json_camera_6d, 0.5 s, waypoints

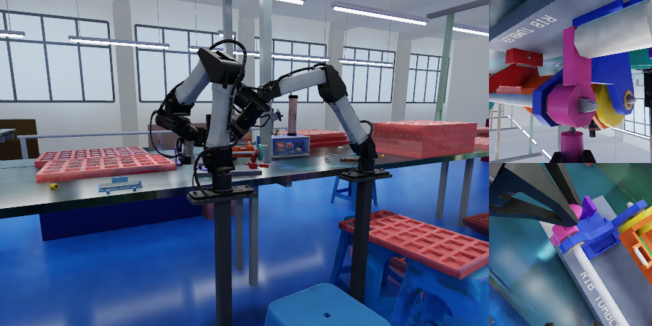R -59 -91 1172, -59 58 56, 37 -42 83, 23. L -151 -73 1216, 51 36 78, -82 -8 57, 12. Camera 288, 0 -98 -18
{"right": {"position": [-0.059, -0.091, 1.172], "rotation": [-0.719, -0.694, -0.029, 0.374, -0.421, 0.826], "gripper": 0.023}, "left": {"position": [-0.151, -0.073, 1.216], "rotation": [-0.270, 0.930, -0.251, -0.818, -0.084, 0.569], "gripper": 0.012}}

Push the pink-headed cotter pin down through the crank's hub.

{"right": {"position": [-0.059, -0.092, 1.172], "rotation": [-0.719, -0.695, -0.028, 0.374, -0.421, 0.826], "gripper": 0.023}, "left": {"position": [-0.152, -0.063, 1.215], "rotation": [-0.274, 0.929, -0.250, -0.814, -0.085, 0.574], "gripper": 0.000}}
